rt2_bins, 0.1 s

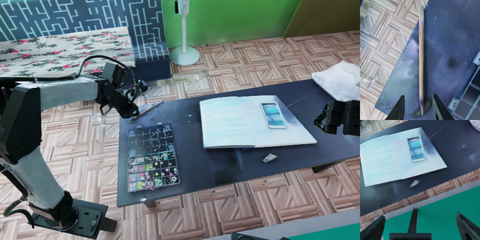R 279 -357 316, 46 0 -89, 0 -100 0, 92. L 411 225 45, 34 -25 -91, -65 -76 -4, 34. Camera -3 -44 674, 54 10 -84, 18 -98 0

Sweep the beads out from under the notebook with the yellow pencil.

0 128 128 128 128 128 128 0 127 128 122 129 132 128 161
